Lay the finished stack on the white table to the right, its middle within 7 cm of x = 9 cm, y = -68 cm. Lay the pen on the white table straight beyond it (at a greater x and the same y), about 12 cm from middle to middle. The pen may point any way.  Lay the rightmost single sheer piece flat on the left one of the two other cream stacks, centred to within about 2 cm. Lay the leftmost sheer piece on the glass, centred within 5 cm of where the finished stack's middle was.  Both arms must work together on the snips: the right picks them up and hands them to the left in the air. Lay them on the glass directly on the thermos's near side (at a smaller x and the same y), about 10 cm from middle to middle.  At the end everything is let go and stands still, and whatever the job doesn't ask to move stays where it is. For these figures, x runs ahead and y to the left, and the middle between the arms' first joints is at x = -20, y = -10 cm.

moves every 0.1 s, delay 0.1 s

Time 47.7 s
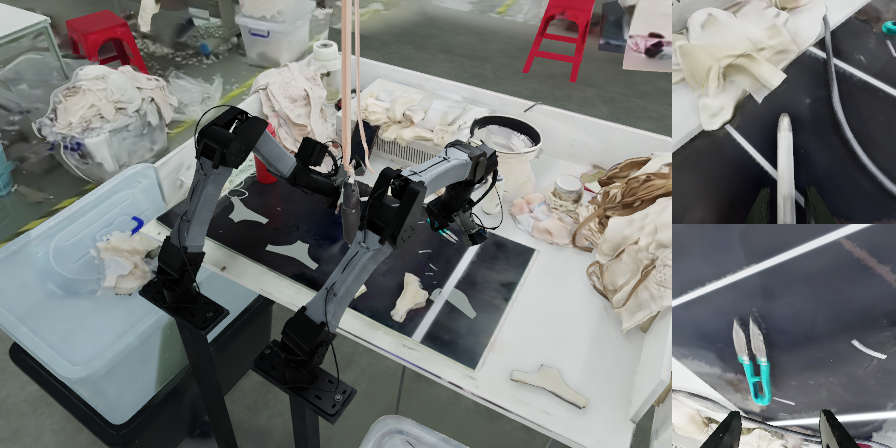C543 R564727492491596526418508443049 L515736529582556514517500401030

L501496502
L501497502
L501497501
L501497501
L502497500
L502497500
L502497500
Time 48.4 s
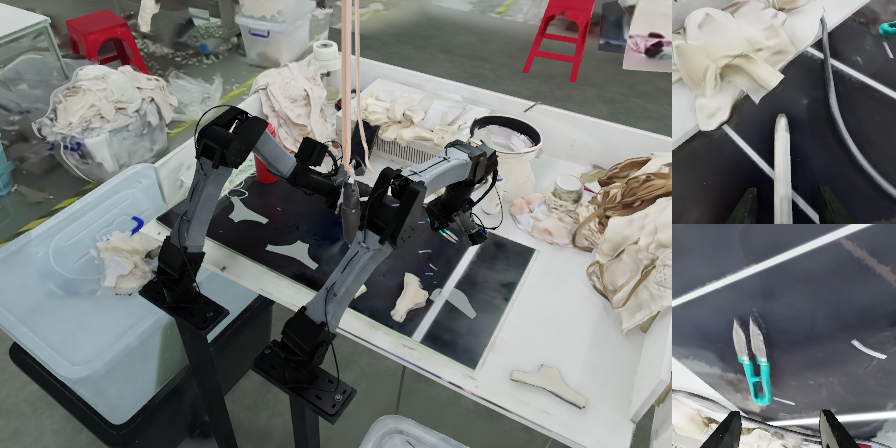C543 R564727492491596526418508443049 L515736529582556514517499401038

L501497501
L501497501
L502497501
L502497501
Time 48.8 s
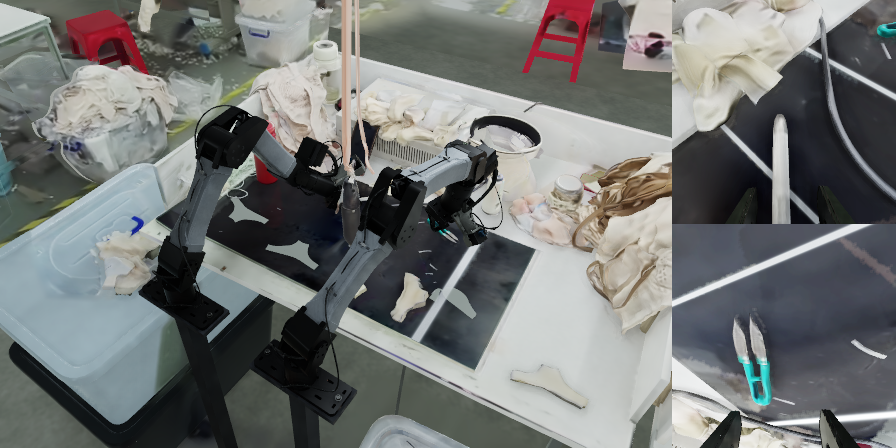C543 R564727492491596526418508443049 L515736529582556513517499401038

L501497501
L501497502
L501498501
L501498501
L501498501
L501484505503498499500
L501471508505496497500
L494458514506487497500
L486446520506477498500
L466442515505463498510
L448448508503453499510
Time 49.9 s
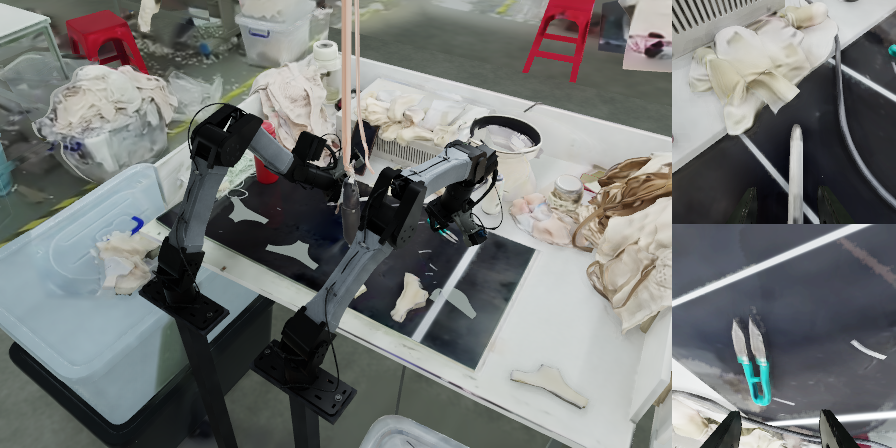C543 R564727492490596526418508443049 L513728532581554525528501404041

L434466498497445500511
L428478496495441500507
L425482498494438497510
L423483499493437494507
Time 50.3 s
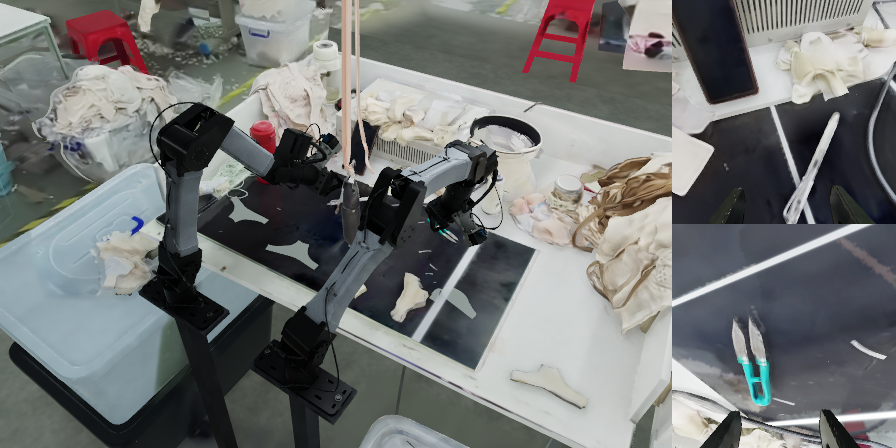C543 R564727492490596526418508443049 L496719530560557557569500428055

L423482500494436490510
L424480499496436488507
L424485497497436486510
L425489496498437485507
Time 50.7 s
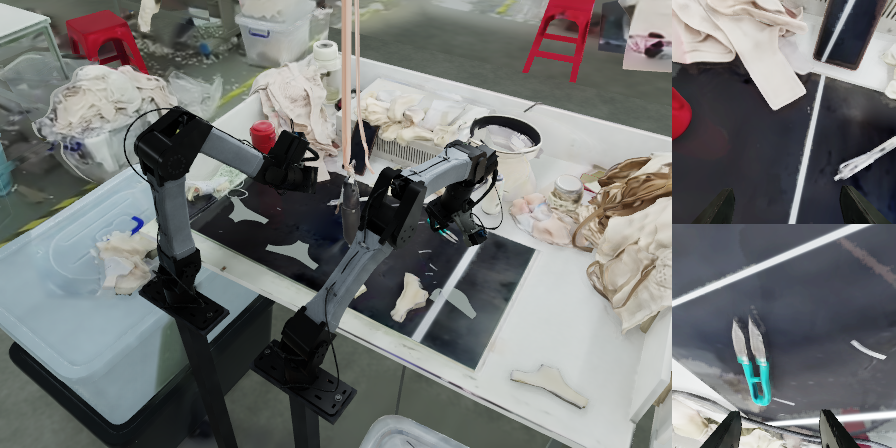C543 R564727492490596526418508443049 L475718527521565573597492479068

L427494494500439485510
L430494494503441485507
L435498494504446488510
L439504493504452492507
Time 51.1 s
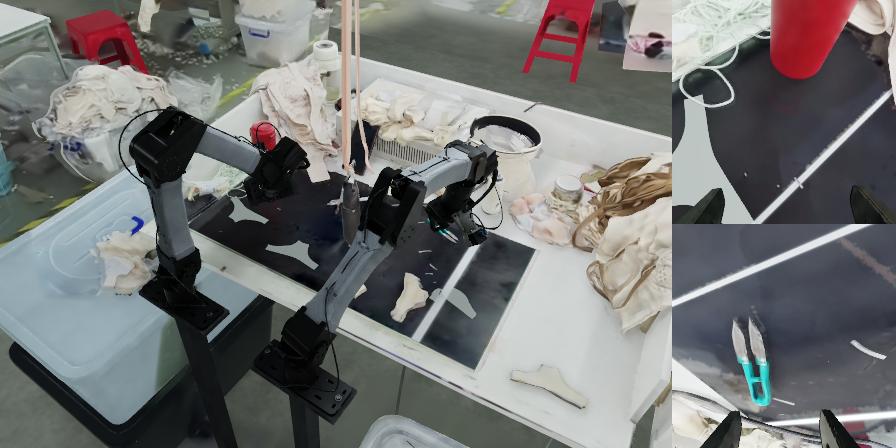C543 R564727492490596526418508443049 L453724521483574565593490536081

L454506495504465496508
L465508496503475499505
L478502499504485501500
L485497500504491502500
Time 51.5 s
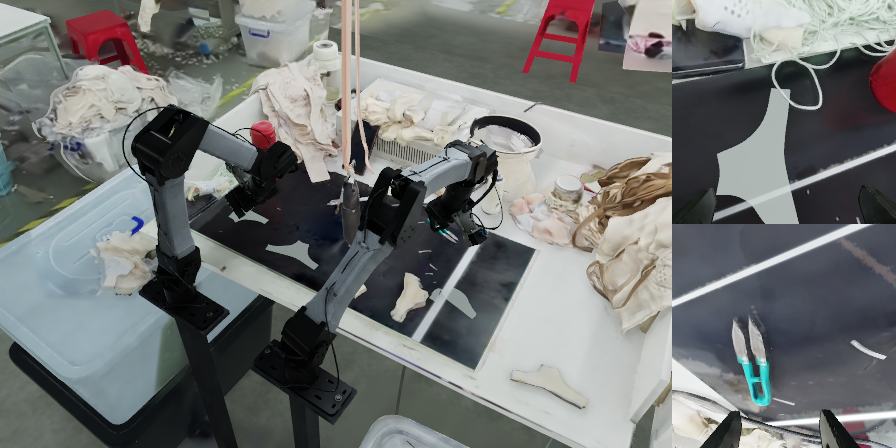C543 R564727492490596526418508443049 L440728519466577554575487565090

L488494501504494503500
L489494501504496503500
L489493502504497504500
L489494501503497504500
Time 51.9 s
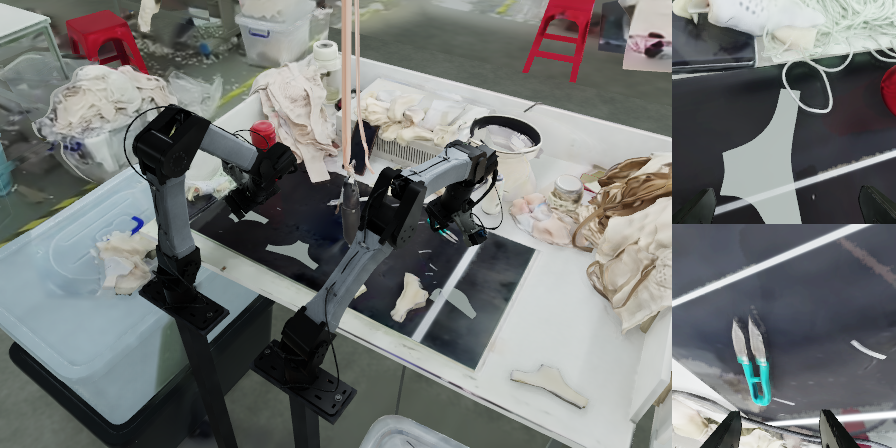C543 R564727492490596526418508443049 L439728519465577553572486568090

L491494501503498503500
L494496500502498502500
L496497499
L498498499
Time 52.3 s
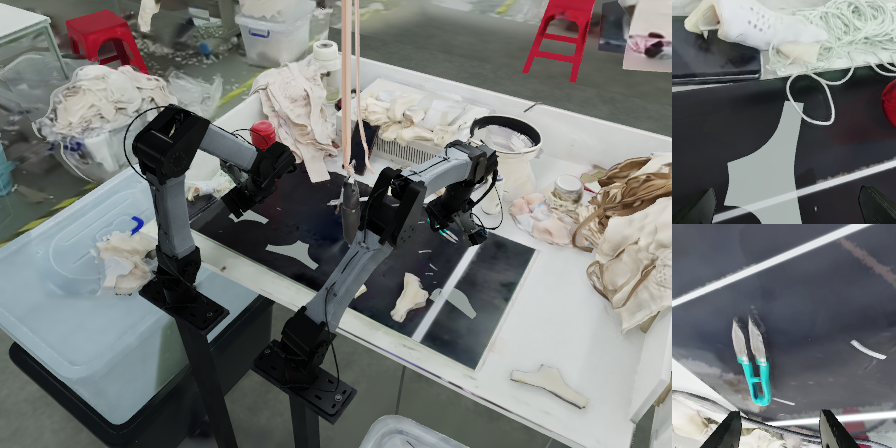C543 R564727492490596526418508443049 L437727519462575554571486569090

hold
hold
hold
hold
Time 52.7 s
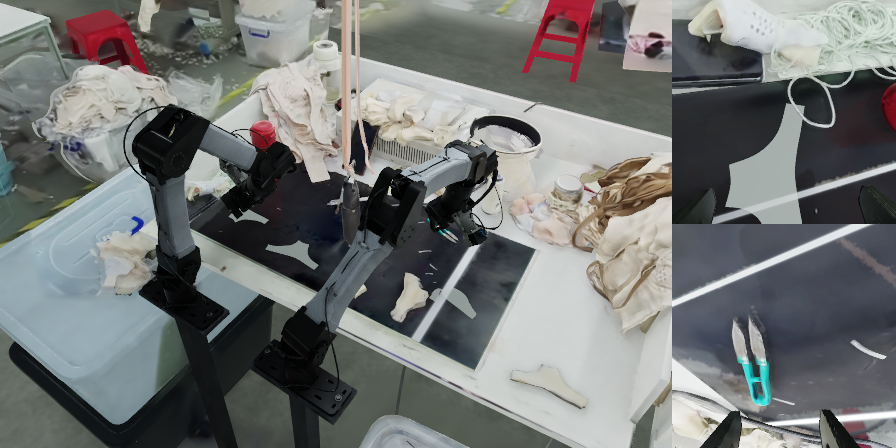C543 R564727492490596526418508443049 L437727519461574554570486570090

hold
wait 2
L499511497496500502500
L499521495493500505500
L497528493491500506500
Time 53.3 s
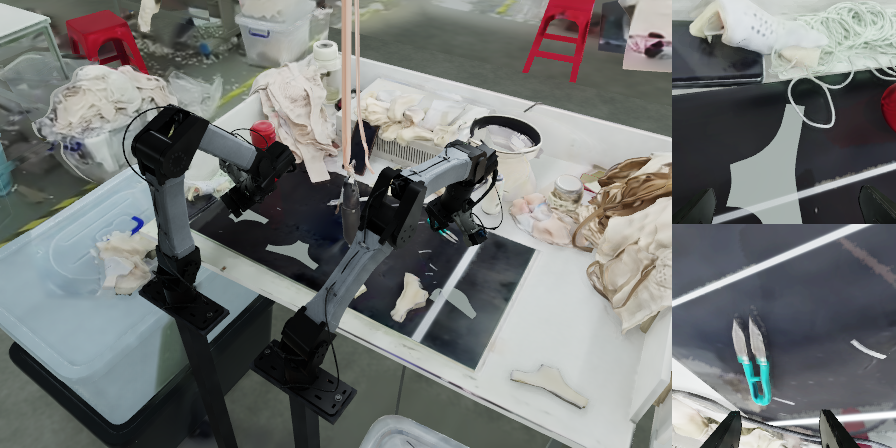C543 R564727492490596526418508443049 L437727519461575554570487570090

L497531493491500507500
L498523494493500505500
L498519495494500504500
L500514497496500503500
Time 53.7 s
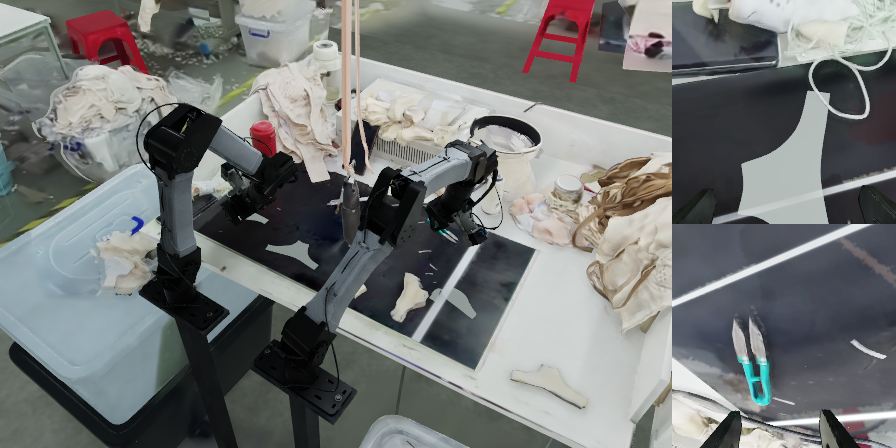C543 R564727492490596526418508443049 L435734517456576548570496571090

L500513497496501503500
L501510498497501502500
L501508499497501502500
L501508499498501502495
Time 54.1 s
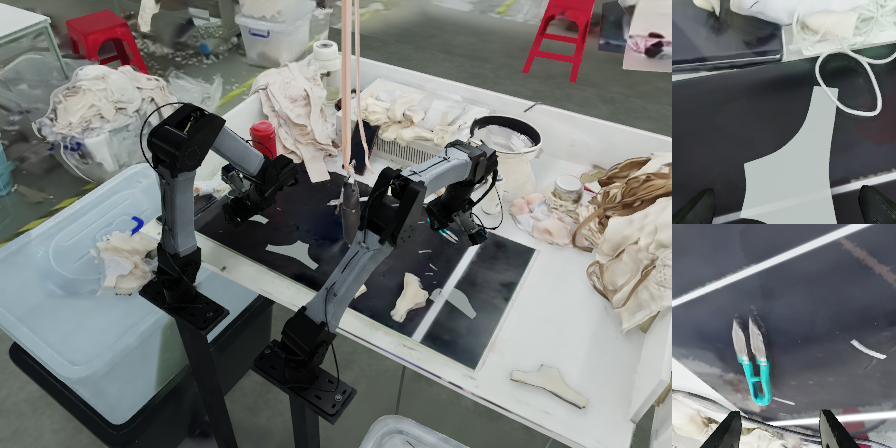C543 R564727492490596526418508443049 L435736517455576546570498571090

L501507499498501501495
L501507499498501501492
L501506499498501501492
L501504499498501501492
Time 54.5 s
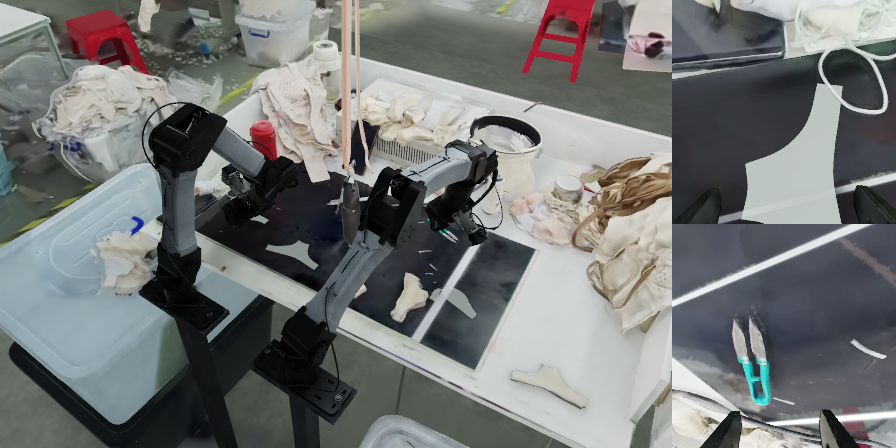C543 R564727492490596526418508443049 L434737516454576545570500571081

L502503500499500500492
L502502500499500500492
L502502500499500499492
L502502499499500499492
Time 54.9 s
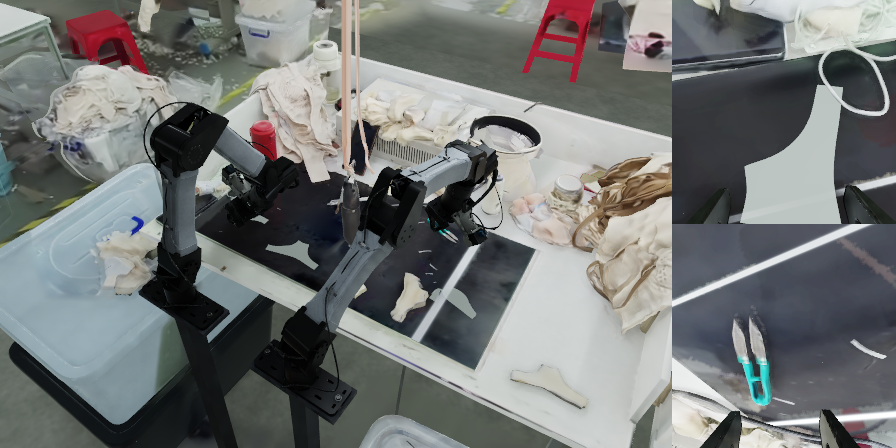C543 R564727492490596526418508443049 L434737517453576546570500571070

L502502499499500499492
L502502499499500499492
L501502499499500499492
L501502499499500499492
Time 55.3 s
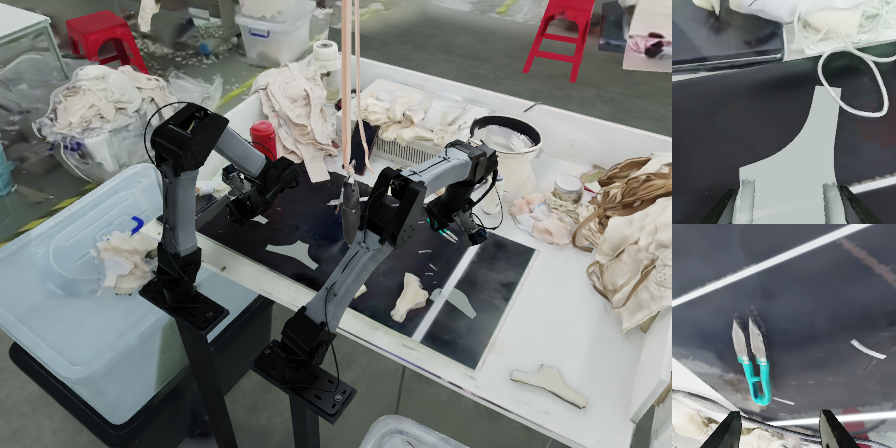C543 R564727492490596526418508443049 L434737517453576546570500571059

L501502498499500499492
L501502498499500499495
L501502499499500499506
hold
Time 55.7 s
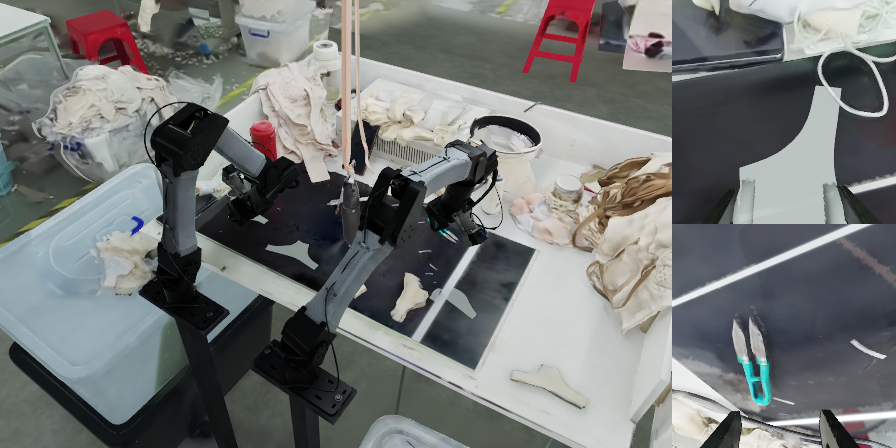C543 R564727492490596526418508443049 L434737517453576546570500571059

hold
L501501499
L501501499
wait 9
R509500506503501496500 L504493500500505499500
R517499512505501491500 L508485501500509498500
R519501514506501491500 L513484499499519498500
R517504512504501493500 L517482498499527499500
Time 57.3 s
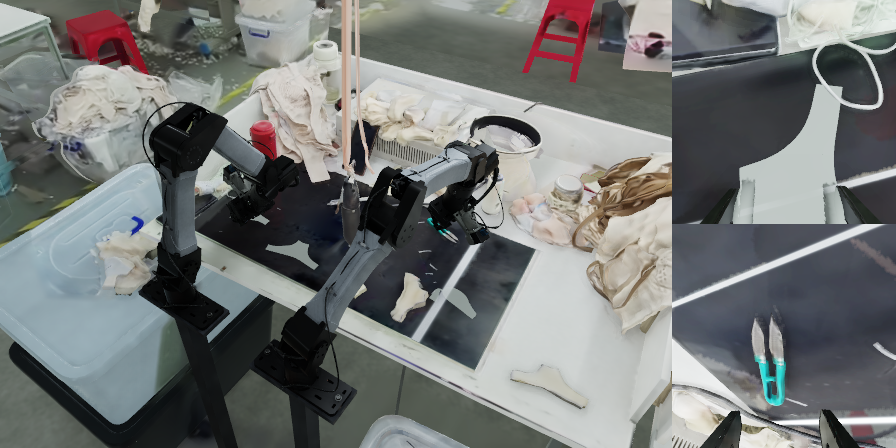C543 R567727495496595530419514443049 L436737516458578545573500568059

R508512505501501497500 L520484496501536501500
R503521501498501501500 L523485497503541503500
R499529497496501503500 L523486497505544505500
R498533496495501504500 L522486497506546507500
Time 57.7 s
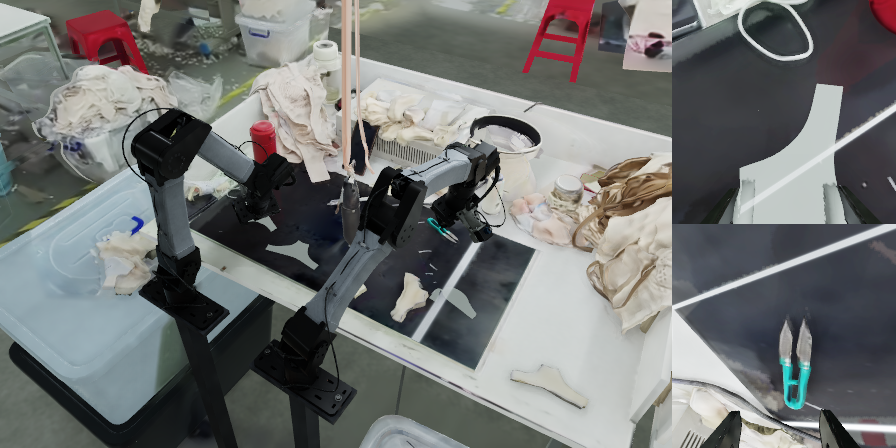C543 R570727497500594533419519444049 L445736514482582554592494539059

R497536496494500505500 L522486497507546507500
R497536497495500505500 L523485497508546507500
R498535497495500505500 L523485498509545506500
R498530498496500504500 L523485498510545506500
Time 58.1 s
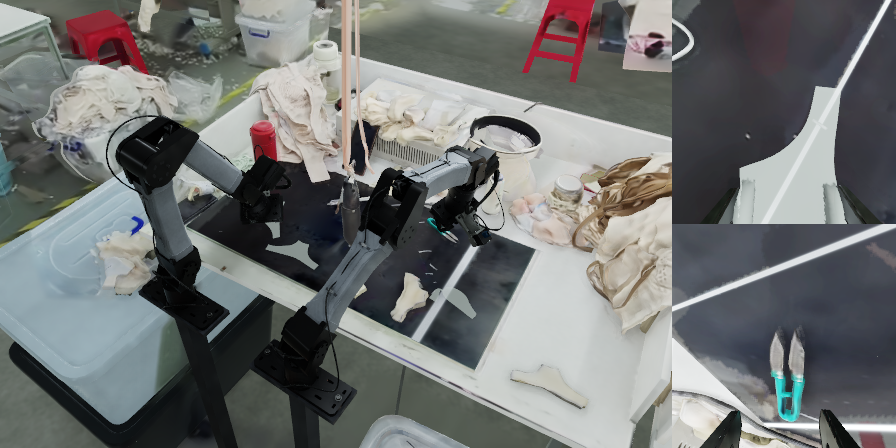C543 R569730496498595531419517444049 L455735512512581557599491492059

R499527498496500503500 L522485499510545505500
R498525498497500503500 L522485500511544505500
R499525498497501503495 L524484500512544503500
R498525498496501503495 L525483500513544502500
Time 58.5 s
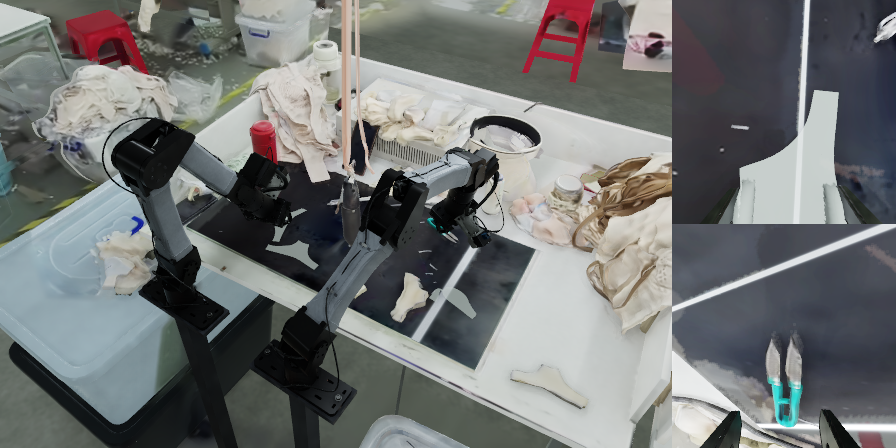C543 R569731496498595530419516444048 L464734509537580548585492448059

R499524499497500503492 L526483502514544502500
R499524499497500503492 L528481506515544501500
R500520499498500502492 L528480507516545500500
R501510501499500501492 L528481507517545499500
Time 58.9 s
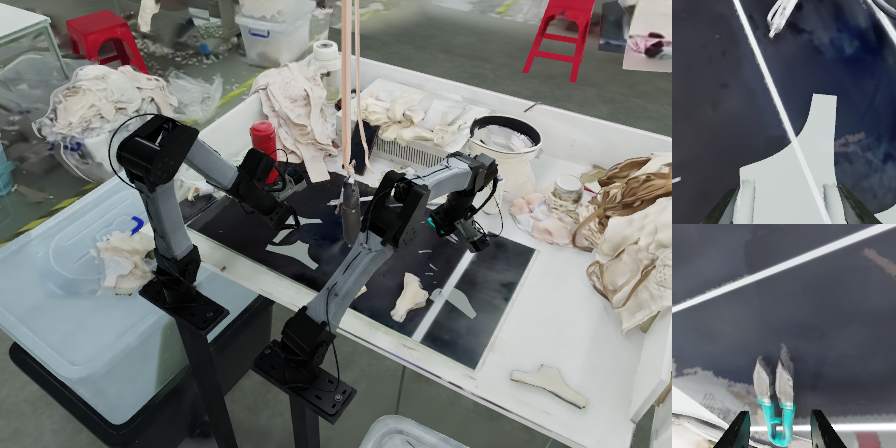C543 R568736495495596528419513443037 L472733506556578529553493415059

R501503501500500500492 L528483507517544499500
R501503501500500500492 L528483507518544498500
R500503500499500500492 L528484508519544497500
R500503500499500500492 L527486508520544497500
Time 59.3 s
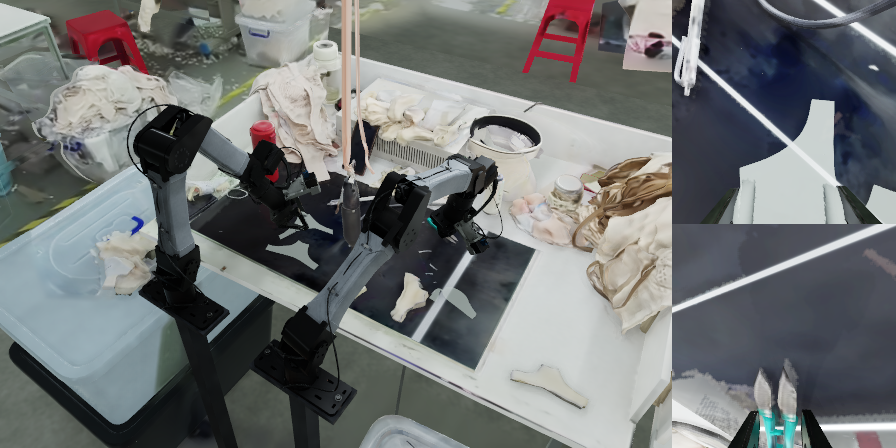C543 R569737496496596528419513443025 L480732503565576503510495401059

R500503499499500501492 L526488508519543497500
R499503498499500501492 L526490507518542497500
R499503498499500501492 L523493506515538498500
R498503498499500501493 L521496504512535499500
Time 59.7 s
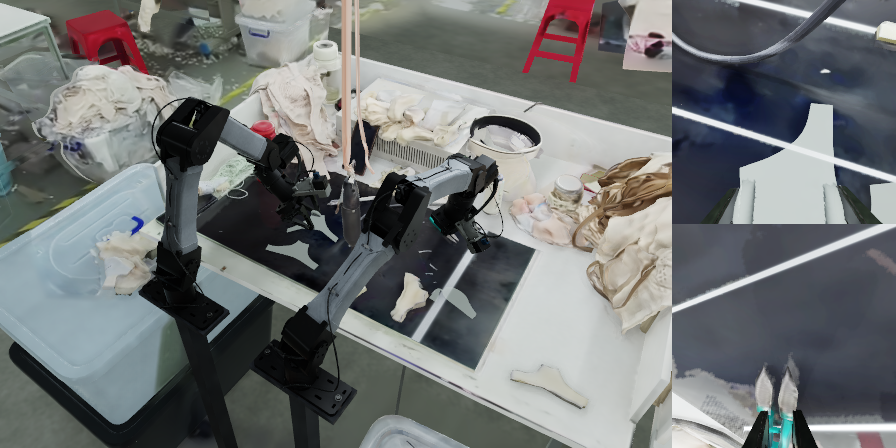C543 R569736496496596529419514444015 L487732502563574478469498405059

R498504498499500501494 L514501503509526500500
R498504498499500501495 L508506504508519501500
R498504497499500501495 L502509503506511502500
R498505497498500501495 L500510503505507502500
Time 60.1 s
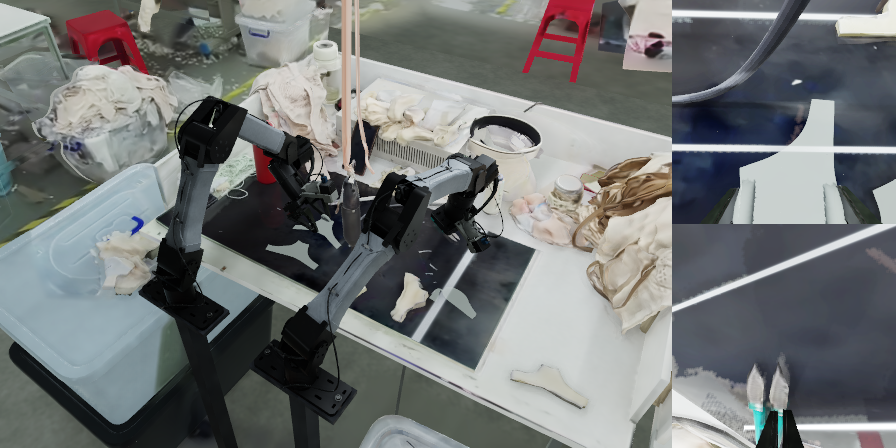C543 R569736496496596529419514444003 L491734499555574461446496416059

R498505496 L500505505506505502500
R499504497 L501501507507503502500
R499504497 L502497508508503501500
R499504498499500500506 L502498508507502502500
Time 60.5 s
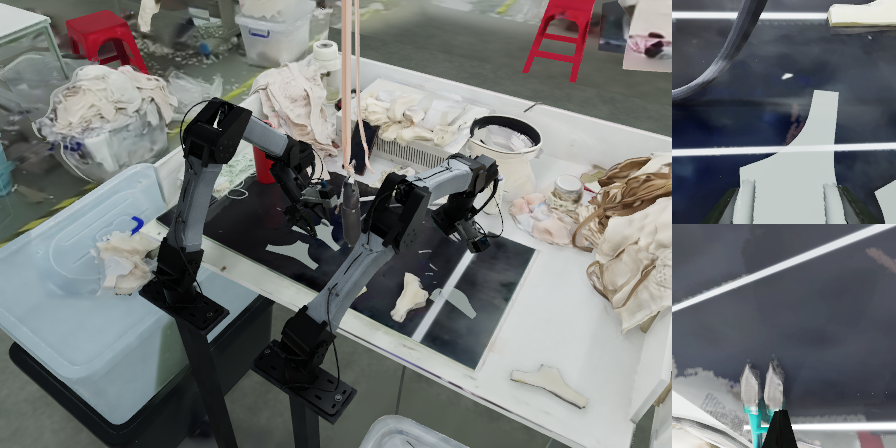C543 R569736496496596529419514444000 L490736498554573458443495418059

R499504498 L502498508508502502526
R498504497 L502497509507502502526
R498504497 L500498508507502502514
R498504497 L499499507506501501500
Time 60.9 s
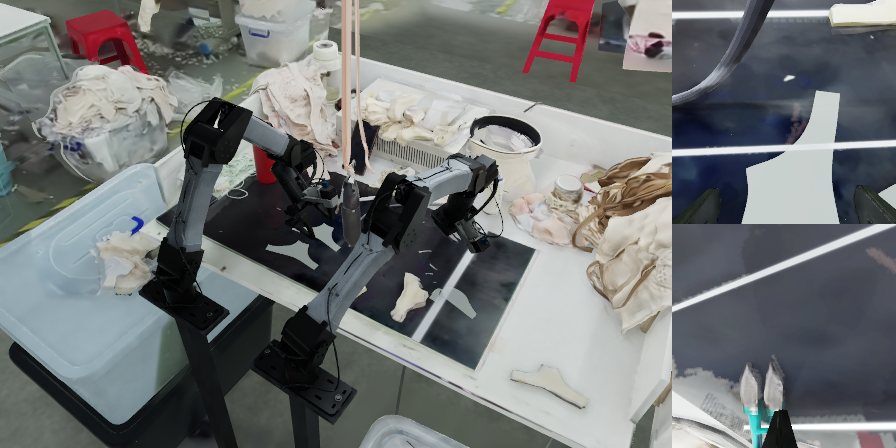C543 R569736496496596529419514444000 L491736499553575460442497418084

R498504496 L498500503503500501500
R498504496 L499498501
R499504497 L500498501
R498504497 L500497501
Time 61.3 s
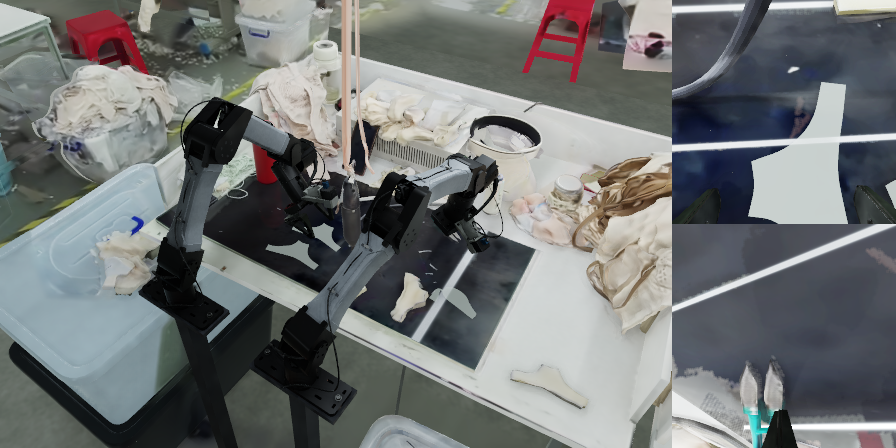C543 R569736496496596529419514444000 L490737500551577461442498419084

R499504497 L500497500
R499503498 L500497500
R499504497 L500497500
R499504498 L500497500
R499504498 L500497500
R498504498
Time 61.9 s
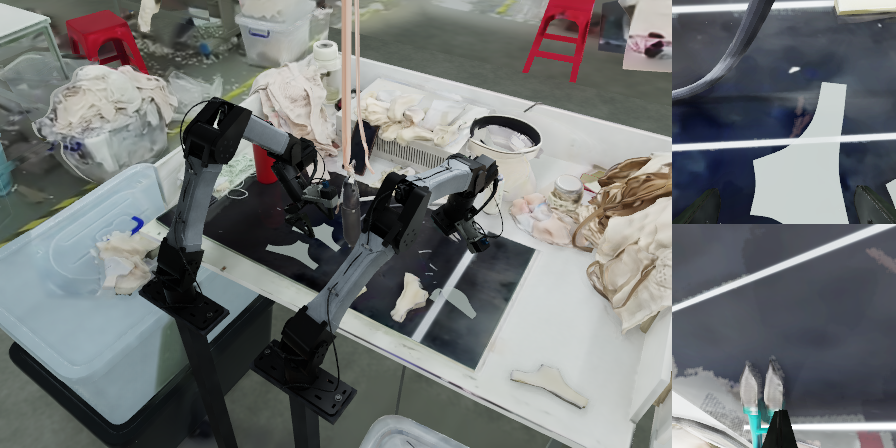C543 R569736496496596529419514444000 L490736500551577462442498419084

R499503498
R499504497
R499503497
R499504497
R499504497
R501489499500499498500
R505475501502498494500
R510459502503492487500
R515443503503485480500
R510438495497473477514
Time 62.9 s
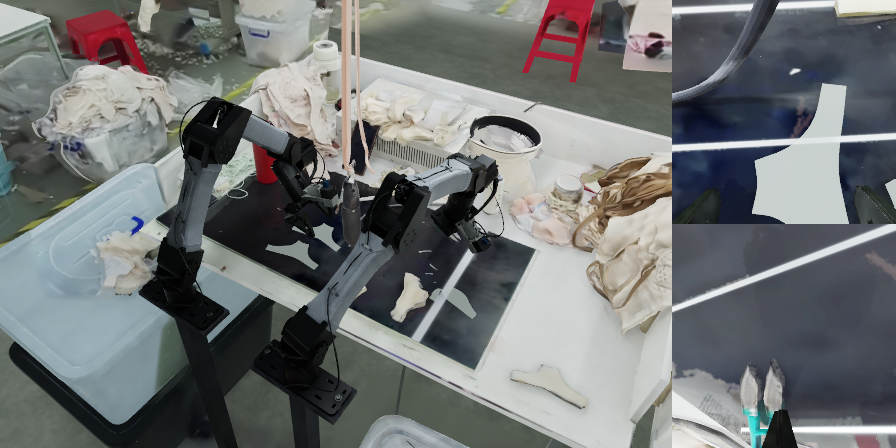C543 R570736495497596527421514441000 L491736500552577462442499419084

R504433492492463475507
R503434496492455473500
R503439499492450471500
R503445499493447471505
